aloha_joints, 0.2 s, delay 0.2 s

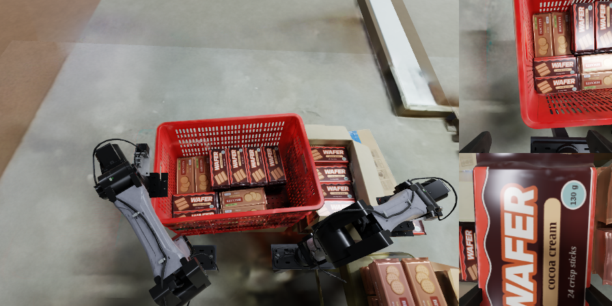R joints -67 79 58 -52 9 22, 94 -472 655, -2 -30 -95, -100 1 2, 77. L joints 35 61 70 -81 12 32, 180 288 765, 36 0 -93, 2 -100 0, 91. Camera -104 46 1480, 48 0 -88, -1 -100 0
[0.605, 1.060, 1.227, -1.415, 0.213, 0.558, 0.99, -1.169, 1.387, 1.009, -0.912, 0.149, 0.391, 0.84]

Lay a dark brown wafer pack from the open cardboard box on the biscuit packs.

[0.605, 1.060, 1.227, -1.415, 0.213, 0.558, 1.00, -1.435, 1.298, 1.032, -0.956, 0.045, 0.107, 0.78]
